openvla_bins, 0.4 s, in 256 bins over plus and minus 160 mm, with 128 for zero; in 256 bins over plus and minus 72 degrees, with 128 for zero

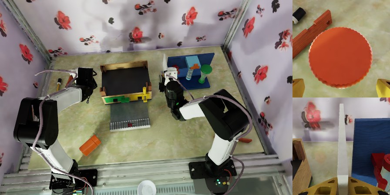R 102 -114 887, -10 -77 64, 99 -10 3, 5. L -340 -69 936, -42 -21 89, 83 -48 28, 73. Camera 841, -2 -52 -85

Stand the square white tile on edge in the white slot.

127 130 134 130 127 128 0 128 128 128 128 128 128 203
